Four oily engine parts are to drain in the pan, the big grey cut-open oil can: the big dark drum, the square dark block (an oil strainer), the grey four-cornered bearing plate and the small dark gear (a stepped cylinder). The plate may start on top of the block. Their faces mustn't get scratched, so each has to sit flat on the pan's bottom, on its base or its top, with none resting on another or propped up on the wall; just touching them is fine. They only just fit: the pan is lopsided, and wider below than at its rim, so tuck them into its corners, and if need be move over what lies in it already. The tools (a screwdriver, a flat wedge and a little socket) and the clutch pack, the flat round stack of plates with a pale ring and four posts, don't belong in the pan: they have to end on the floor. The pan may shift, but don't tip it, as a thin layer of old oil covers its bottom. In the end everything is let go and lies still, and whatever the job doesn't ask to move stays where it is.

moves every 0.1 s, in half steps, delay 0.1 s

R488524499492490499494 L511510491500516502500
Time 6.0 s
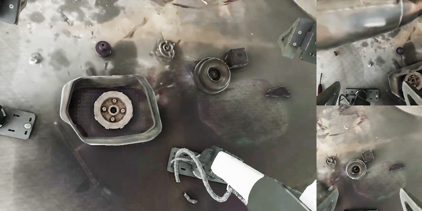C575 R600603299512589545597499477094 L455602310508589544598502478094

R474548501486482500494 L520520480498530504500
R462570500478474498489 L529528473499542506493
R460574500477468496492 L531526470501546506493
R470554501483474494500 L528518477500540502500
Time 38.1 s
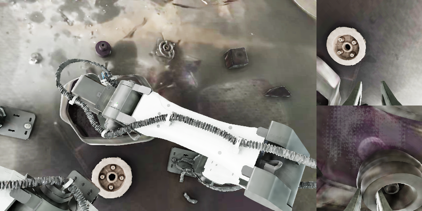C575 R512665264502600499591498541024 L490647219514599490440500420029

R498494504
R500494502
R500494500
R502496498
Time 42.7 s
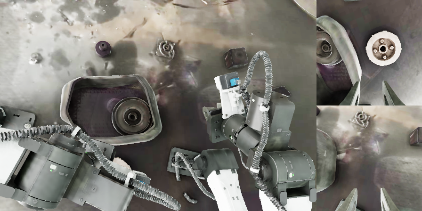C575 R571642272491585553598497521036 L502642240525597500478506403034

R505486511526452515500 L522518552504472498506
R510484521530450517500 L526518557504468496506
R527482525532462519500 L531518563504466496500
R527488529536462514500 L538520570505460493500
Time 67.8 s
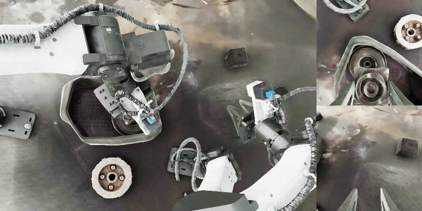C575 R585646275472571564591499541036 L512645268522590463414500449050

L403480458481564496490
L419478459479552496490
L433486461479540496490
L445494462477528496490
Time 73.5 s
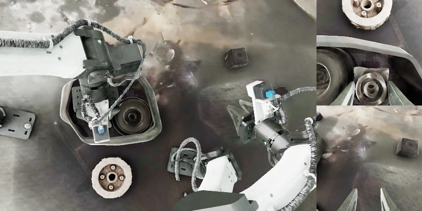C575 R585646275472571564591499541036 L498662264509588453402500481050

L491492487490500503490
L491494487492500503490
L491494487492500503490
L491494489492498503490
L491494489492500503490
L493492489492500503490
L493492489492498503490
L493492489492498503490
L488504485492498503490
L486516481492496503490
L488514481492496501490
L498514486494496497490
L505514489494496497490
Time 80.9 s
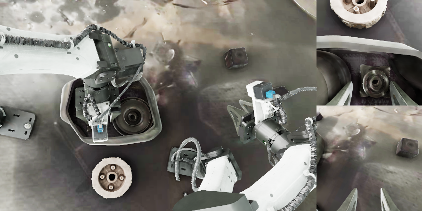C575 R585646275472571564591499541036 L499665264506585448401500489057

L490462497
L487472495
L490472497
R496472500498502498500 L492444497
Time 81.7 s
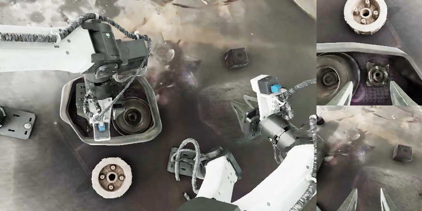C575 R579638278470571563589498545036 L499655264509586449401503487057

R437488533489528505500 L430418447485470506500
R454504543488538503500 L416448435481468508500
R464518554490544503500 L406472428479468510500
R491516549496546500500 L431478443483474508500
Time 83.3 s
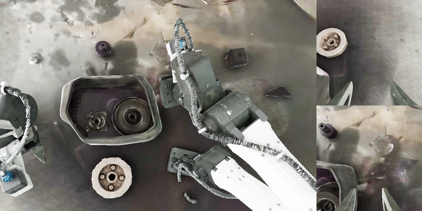C575 R537649293487586550596500527040 L461646234531574440413497451057

R447474568521524506500 L506490501499470494500
R441474571521526506500 L517494506502470496500
R424480577519524504500 L510492499501478490500
R441480563517520506500 L514488500499480488500
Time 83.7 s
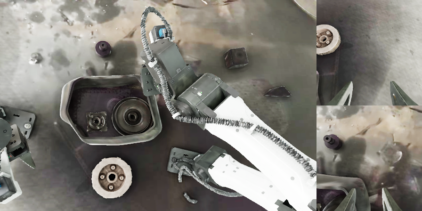C575 R527651299491586550598499521040 L457647232531575442415495448057

R443480563517522506500 L525484505496480486500
R439480563517522504500 L531480509496478486500
R421488569514522502500 L531478507496484484500
R444490555514518502500 L527476505496486484500
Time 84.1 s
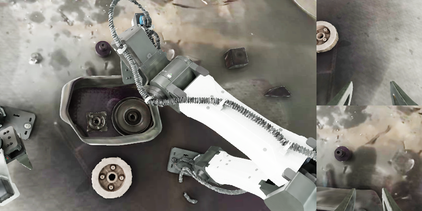C575 R517652305492586550599500516040 L457648232533576444417495445057

R450494554512520501500 L527476505496488484500
R451494552512520501500 L525476503496490484500
R442496557512518499500 L525476503496490484500
R464500538510516497500 L523476504496492484500
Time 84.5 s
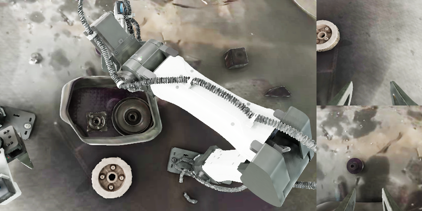C575 R506653312493586551599502510040 L457648232533576444417495444057

R477504531510514495500 L523476504496492484500
R485506528510514495500 L523476504496492484500
R481508530510512495500 L522476502496492484500
R483510528510510495500 L522476502496492484500
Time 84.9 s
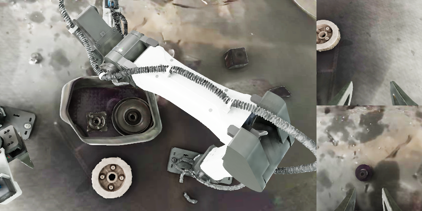C575 R502656314495586550600501507040 L457648233534576444418495443057

R487506526510510495500 L520478502496492484500
R491504525511508495500 L518478502496494486500
R495504525511508495500 L516480502496494486500
R496508523511508495500 L516480500497494488500
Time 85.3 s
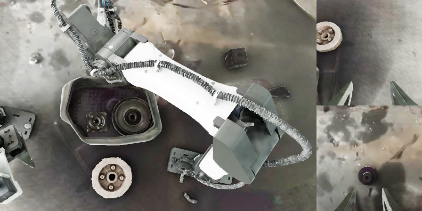C575 R500658314496587550600501507040 L458648233535575444418496443057

R495508525512508497500 L516480500497494488500
R493504525514508496500 L516480500497494488500
R493498525514506498500 L516480500497494488500
R493494525514506498500 L516480500497494488500
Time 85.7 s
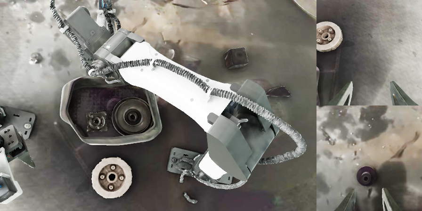C575 R500660314498587548600499506040 L458648233535575445418496442057

R493492525514506500500 L516480502497494488500
R493492525514506500500 L516480500497494488500
R493492525514506500500 L516480500497494488500
R493492525514506498500 L514480500497496488500
R495492525514506498500 L516480500497494488500
R494492523514506498500 L516480500497496488500
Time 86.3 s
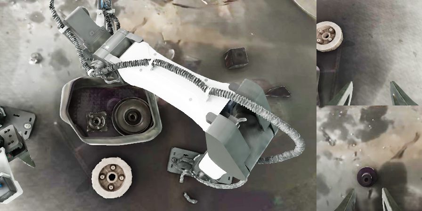C575 R500660315498587549600499506040 L458648233536575445418496442057

R494490521512506501500 L514480500497496488500
R496490519512506501500 L514480500497496488500
R496492519510504501500 L514480498497496488500
R496492517510504499500 L514480498497496488500
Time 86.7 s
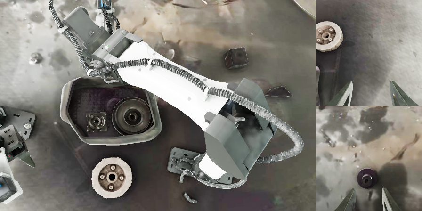C575 R500660315498586550600499505040 L458648233536575445419496442057

R496492517510504499500 L514480500497496488500
R498492516510504499500 L516480500497494488500
R498492516510504499500 L514480500497496488500
R498492516510504499500 L514480500497496488500
R498494516510504499500 L516480500497496488500
R498494516510504499500 L514480498497496488500
R498494514508504499500 L514480498497496488500
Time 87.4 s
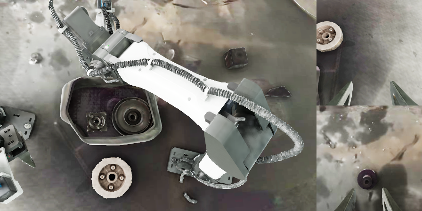C575 R500659316498586551600499505040 L458648233536575445419496442057

R497496512508504499500 L514480498497496488500
R497496510506504499500 L516480500497494488500
R497496510506504499500 L516480500497494488500
R497496510506502499500 L514480500497496488500
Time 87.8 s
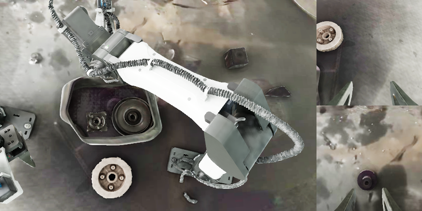C575 R500659316498585552600499505040 L458648233536575445419496442057

R497496510506502499500 L514480500497496488500
R497496510506502499500 L514480500497496488500
R497496510506502499500 L514480498497496488500
R497496510506502499500 L514480498497496488500
R497496510506502499500 L514482500497496490500
R497496508 L512482501497496490500
R497498506 L510482499497496490500
R496498504 L510482499497498490500
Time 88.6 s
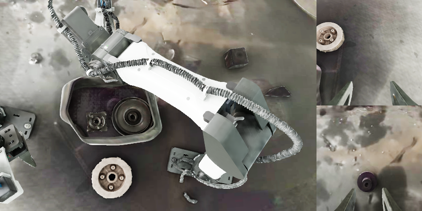C575 R500659317499584554600499504040 L459647233537575445419497442057

R498498504 L512484499497496490500
R498498502 L512484499495496492500
L510484499497496492500
L510484499497496492500
L510484499497498492500
L510484501497496492500
L510484499497498492500
L508484499497498492500
L508484499497498492500
L510484499497498492500
R500528502498500498500 L510484499497498492500
R502552502498500496500 L508484499497498492500
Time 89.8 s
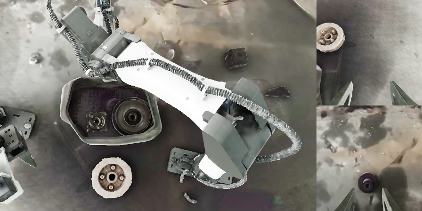C575 R499660318499584554600499504041 L459647233537575445419497441057

R502558500495500494500 L508484499497498492500
R510560495495500494500 L508484499497498492500
R515558490495500494500 L510484499497498492500
R517554490495500494500 L508484499497498492500
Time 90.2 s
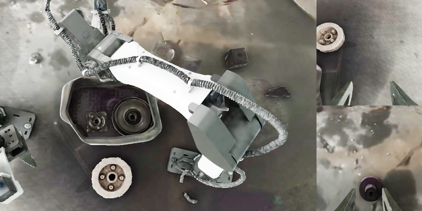C575 R498667318500584554600498504041 L459647233537575445419497441057

R515546490495500494500 L508484499497498492500
R515538492498500496500 L510484499497498492500
R515532492498500498500 L510484499497498492500
R515518492500500500500 L508484499497498492500
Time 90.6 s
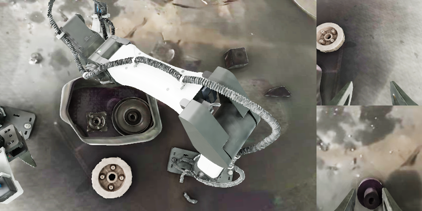C575 R498670318500584554600498504041 L459647233537575445419497441057

R513506493500500500500 L508484499497498492500
R513502491 L508484499497498492500
R511498491 L510484499497498492500
R511496491 L510484499497498492500
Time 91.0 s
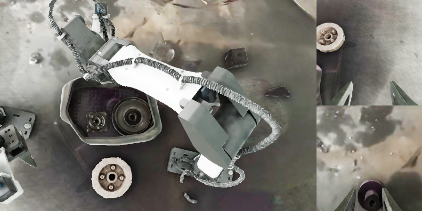C575 R498670319499583555600499503041 L459647233537575445419497441057

R511498491 L508484499497498492500
R511498491 L508484499497498492500
R511498491 L508484499497498492500
R511498491 L510484499497498492500
R511498491 L508484499497498492500
R511498491 L508484499497498492500
R511498491 L508484499497498492500
R511498491 L510484499497498492500
R509498491 L508484499497498492500
R507498493 L508484499497498492500
R502498496 L508484499497498492500
R502500498 L510486499497498492500
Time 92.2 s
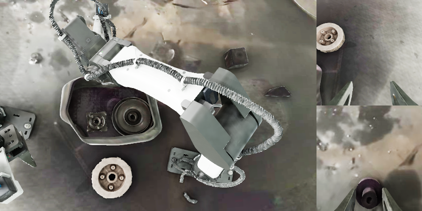C575 R499669318500584554600498503041 L459647233538575445419497441057

L510486499497498492500
L508486499497498494500
L506488499497498494500
L506488499497498494500
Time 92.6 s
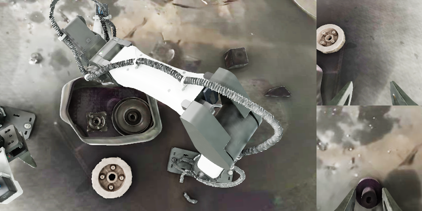C575 R499670318500584554600498503041 L459647233538574444419498441057

R498496498500500502460 L506488499497498494500
R498494502500500502460 L506490501
R498464500498500502481 L506490501
R494430503500500502481 L506490499
